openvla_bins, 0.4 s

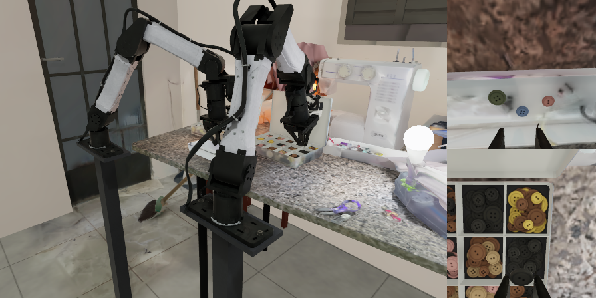R 248 -24 983, 26 79 56, 70 25 -67, 18. L -17 -20 1001, 5 93 36, 70 23 -68, 24. Camera 391, 0 -94 -35

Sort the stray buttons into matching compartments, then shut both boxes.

128 131 129 128 128 128 38 127 131 126 127 127 128 66
